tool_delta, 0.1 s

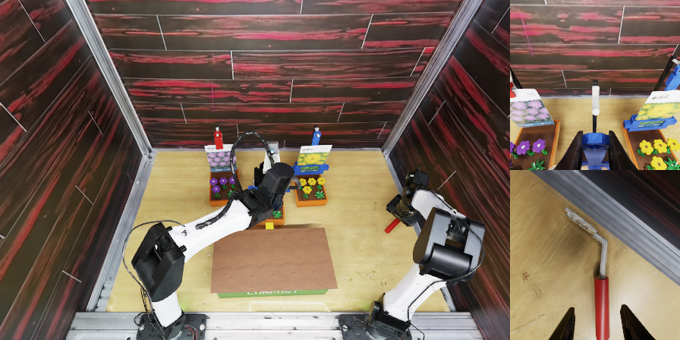R 539 856 470, 26 94 23, 62 2 -78, 45. L 49 620 536, 3 25 97, 100 -1 -3, 26. Camera 914, 0 78 63, 100 0 0

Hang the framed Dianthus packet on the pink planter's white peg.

R497504502498499501501 L500500500500500500489
